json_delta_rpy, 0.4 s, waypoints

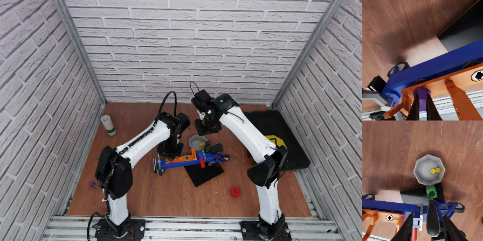R 360 -47 221, 25 7 -97, 25 -97 0, 39. L 264 102 145, -6 -1 -100, -23 -97 3, 8. Camera -115 66 891, 63 -1 -78, 1 -100 2

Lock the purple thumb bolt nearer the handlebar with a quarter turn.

{"right": {"position": {"x": -2.2, "y": -21.4, "z": 14.6}, "rotation": {"roll": 0.6, "pitch": -2.2, "yaw": 0.3}}, "left": {"position": {"x": -2.8, "y": 2.1, "z": 0.0}, "rotation": {"roll": 0.3, "pitch": 0.6, "yaw": -4.2}, "grip": 0.00}}
